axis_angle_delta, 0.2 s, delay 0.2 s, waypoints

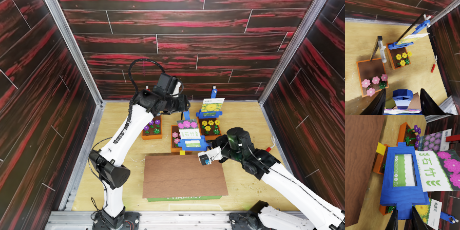R 266 -107 237, 60 51 -61, 57 26 78, 20. L 398 7 345, 51 -53 -68, -26 -85 47, 50. Camera -116 53 914, 63 0 -78, 0 -100 0

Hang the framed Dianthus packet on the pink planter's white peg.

right position: 0.0 0.0 0.1; rotation: 0.00 0.99 0.16 0.2; gripper: 0.8
left position: -0.1 0.1 0.0; rotation: -0.49 -0.38 0.79 0.1; gripper: 1.5
